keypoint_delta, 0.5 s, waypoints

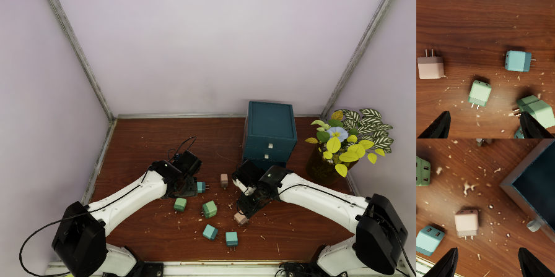R 155 790 333, -6 98 18, 81 -6 59, 68. L -104 769 379, -2 94 33, 100 -1 8, 77. Camera 893, 0 78 63, 100 0 0

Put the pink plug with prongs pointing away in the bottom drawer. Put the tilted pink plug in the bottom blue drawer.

R486520475481495490485506500 L413524535508508475499508474
